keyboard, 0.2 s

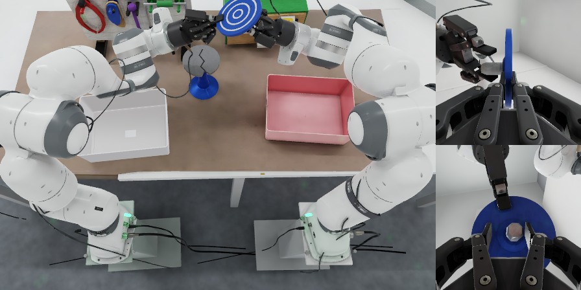R 65 697 672, -89 -45 -9, 14 -9 -99, 51. L 1 694 671, 89 -45 -6, -45 -89 1, 10. Camera 1110, -1 92 38, 100 1 0

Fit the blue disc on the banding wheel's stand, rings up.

R> r1 x1 L> x10
